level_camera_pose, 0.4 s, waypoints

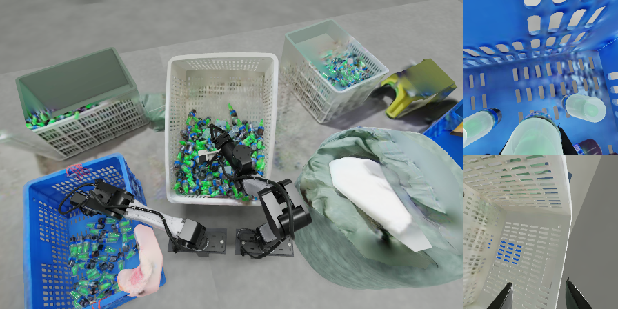R -52 750 542, -55 -9 83, -25 -93 -27, 44. L -599 1184 419, -14 83 54, 97 -1 26, 30. Camera 1304, 2 87 50, 100 -2 0
R487688386445491583475407473044 L350796355486583554597499526030

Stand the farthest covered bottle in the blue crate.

R487688386445491583475407473045 L350812353485583553595498530020
